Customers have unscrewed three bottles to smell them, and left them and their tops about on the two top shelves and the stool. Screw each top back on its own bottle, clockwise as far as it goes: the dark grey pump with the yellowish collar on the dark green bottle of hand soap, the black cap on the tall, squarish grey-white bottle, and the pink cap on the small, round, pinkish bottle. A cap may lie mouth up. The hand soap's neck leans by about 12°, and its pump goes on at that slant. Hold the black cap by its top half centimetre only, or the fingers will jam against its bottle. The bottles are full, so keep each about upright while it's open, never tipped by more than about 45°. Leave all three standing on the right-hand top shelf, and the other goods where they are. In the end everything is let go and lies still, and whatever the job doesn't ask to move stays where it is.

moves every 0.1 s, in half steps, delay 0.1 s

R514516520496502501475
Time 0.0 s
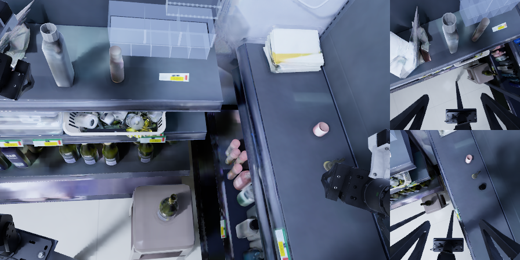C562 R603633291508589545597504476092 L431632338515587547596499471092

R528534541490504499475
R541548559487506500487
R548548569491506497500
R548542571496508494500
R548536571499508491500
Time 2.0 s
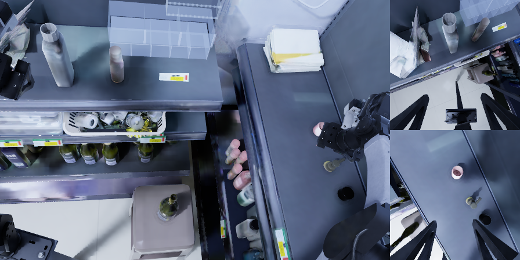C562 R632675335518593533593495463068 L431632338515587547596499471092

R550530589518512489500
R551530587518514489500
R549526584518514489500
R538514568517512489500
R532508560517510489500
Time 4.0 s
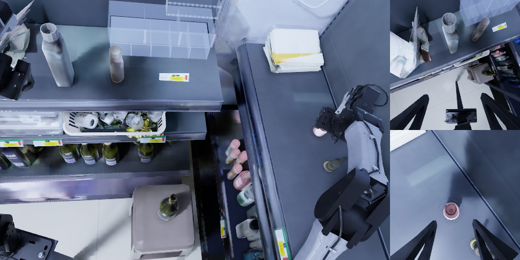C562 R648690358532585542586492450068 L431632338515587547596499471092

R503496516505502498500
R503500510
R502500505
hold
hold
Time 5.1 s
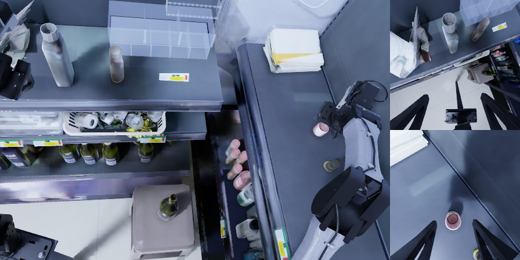C562 R650690364534582546586494449068 L431632338515587547596499471092

R491556482489498526500
R490550473490498522500
R488540473492498518500
R489540477492498516500
R489546477491498514500
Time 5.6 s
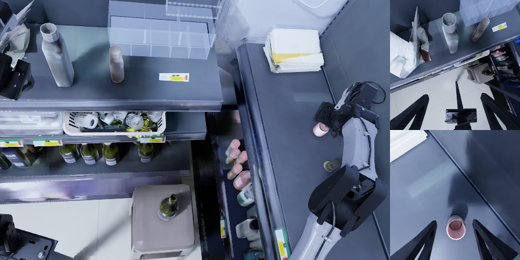C562 R650695366528585546586499449068 L431632338515587547596499471092

R489552475491498514500
R491552476491498514500
R493546478492498512500
R495534484494500511500
R495530484496500511500
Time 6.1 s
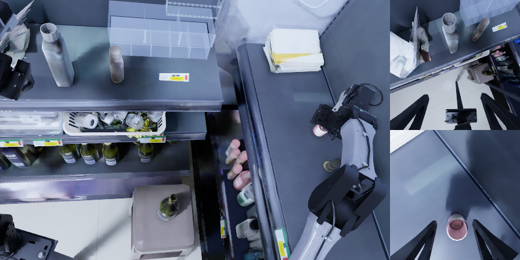C562 R649698365526586544586500449068 L431632338515587547596499471092

R495530484496500511500
R495530484494498511500
R497526484495498509500
R498518489496498507500
R494514492
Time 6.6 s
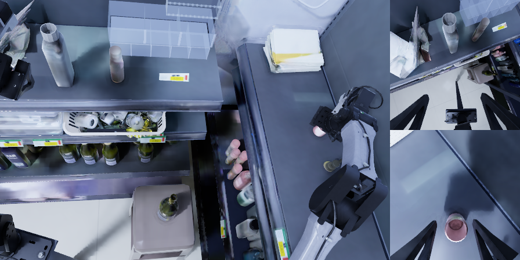C562 R650700364523587544586502449068 L431632338515587547596499471092

R494508494
R493504496
R496504494
R496502494
R497502497
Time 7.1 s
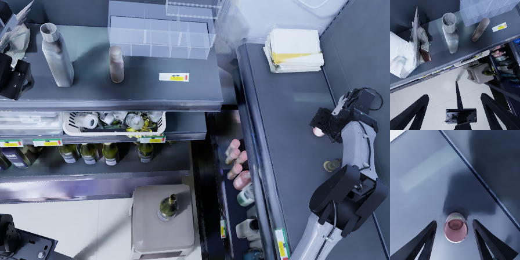C562 R649701363522587543586504449068 L431632338515587547596499471092

R497502497
hold
hold
hold
R500498500501500498460
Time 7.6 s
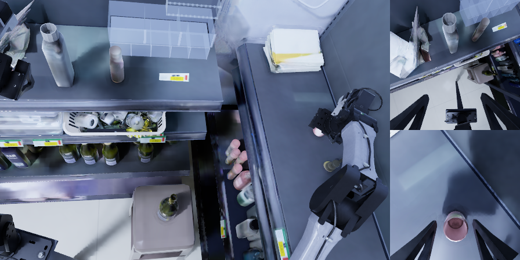C562 R649702363521588542586504449068 L431632338515587547596499471092

R500498500501500498460
R499498502501500498460
R501496503501500498460
R501496503501500498460
R502496501501500498460
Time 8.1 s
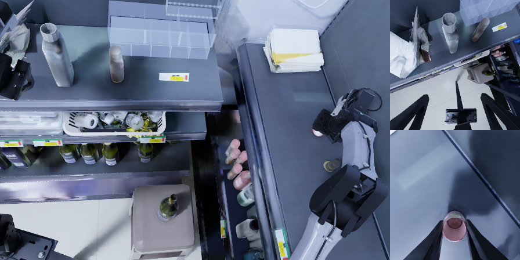C562 R649702363521588542586504449042 L431632338515587547596499471092

R489470501503500503490 L528508510504508493476
R475446498506498508490 L557514518509518486476
R467430497507498511490 L573518523512522483486
R444420491508496520490 L585508523519524477500
R422408488514494526490 L591498525522524474500
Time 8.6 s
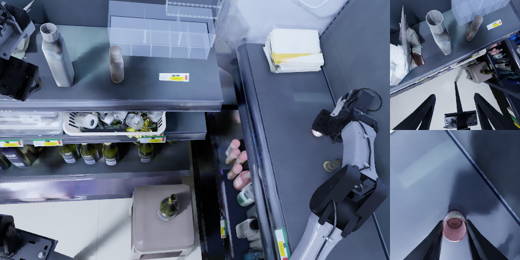C562 R647702362519589541586505450042 L437637340521587545593496464069

R412400491518494527490 L590492520522522472500
R406396497524496529490 L590490520523522470500
R403396505528496531490 L591490518524522468500
R406406504528498531490 L589488518524524468500
R408406509530498529490 L592484517524524468500
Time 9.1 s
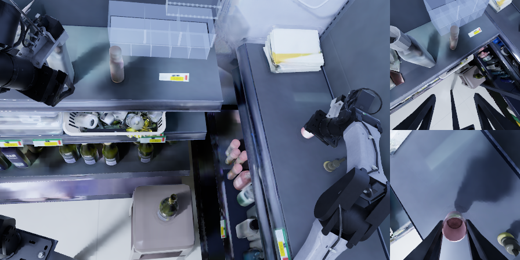C562 R632696356501590543585521453042 L452642343538580547586489450069

R409404511532500530490 L594480515524524466500
R413402515535500529490 L591478512524524466500
R411400514535502529490 L589476511525524464500
R408400515536502529490 L587472511525524464500
R411402514537502527490 L586470508525524464500
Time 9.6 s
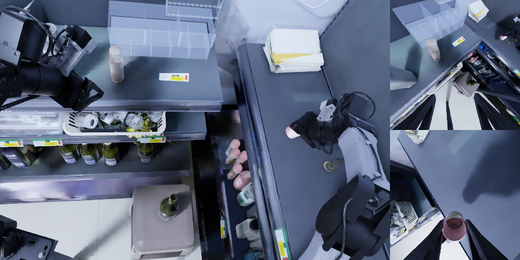C562 R615691352485586549580540454042 L467647345555569547576482438069

R409402513536502529490 L585468504525524464500
R409400513536502529490 L584468501526526462500
R413400515536500529490 L580468500525526464500
R411400512538498530490 L575468496525526464500
R411400508538496532490 L574470494525526464500
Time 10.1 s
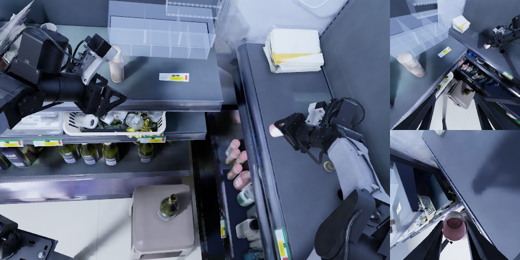C562 R598685349472577557571557458042 L481649346571555545564477427069

R411400506536496531490 L571474490522526465500
R412396504536494531490 L566478487522528465500
R410394503536492531490 L562478485522528465500
R411396499536490531490 L557484481522528467500
R411398495535488533490 L552484478522530467500
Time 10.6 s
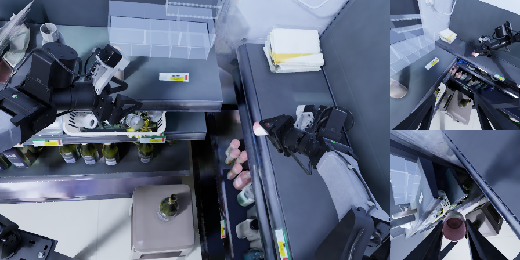C562 R582679345459565564560572465042 L491650344584538539550476417069

R410398490533488534490 L549482474524530468500
R413398489533486533490 L543480473524530468500
R411394489533484533490 L544478471524530468500
R410394486533484533490 L542474470526530469500
R412396485531482532490 L539472471526530469500
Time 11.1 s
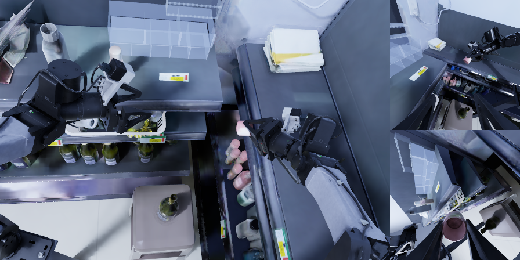C562 R567673341445551566547585475042 L498653341593522530534478409069

R411396482531482534490 L540470469526530469500
R412396480531480534490 L539468467525530470500
R412398478531480532490 L537468466525530470500
R411394476531480532490 L534470463526530473500
R414392475531480532490 L532474462526530473500
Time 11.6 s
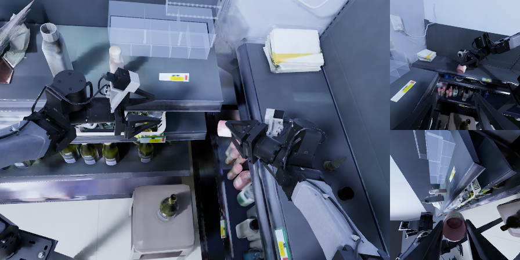C562 R551667336431535564533593484042 L504652338598505517518485403069

R420394475529480531490 L530476462524528474500
R441402482528484524490 L522478467517524481500
R451408483526486522490 L517482470517520482500
R457412483525488519490 L512484470515518486500
R456416481523486519490 L513490473513518487500
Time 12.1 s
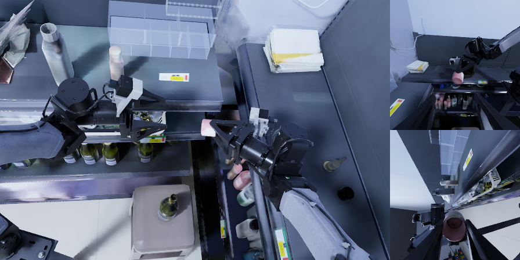C562 R539660332423522560521597491042 L509650334600492505505495400069

R460418480524488517490 L513494475510516491500
R466422482523488514490 L512496479508514490500
R472426482521490512490 L509496480507512492500
R474426485521490512490 L508496482506512494500
R474428483521490512490 L508496484506510494500
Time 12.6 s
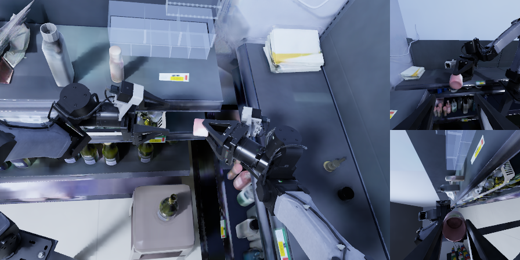C562 R533657331419515557514599494042 L511650331599487498498500400069

R474432483521490512490 L510496484504510495500
R476432483520490509490 L509498486504510495500
R482436485520492509490 L508498488501508496500
R486438487519494506490 L507496492501506496500
R489440488519494506490 L506496494
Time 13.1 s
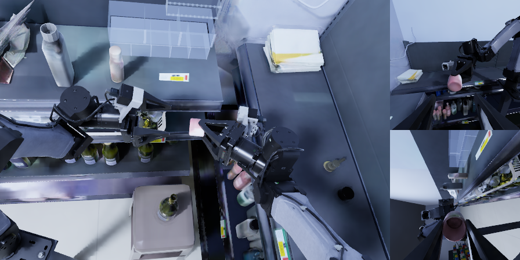C562 R531656330418512556511599495042 L511650330599485494495503400069

R491440489520494505490 L506498494
R491440489520494505490 L506500496
R491442489520494505490 L506500496
R491448490518494504490 L503496499
R493464496512496502490 L502494501
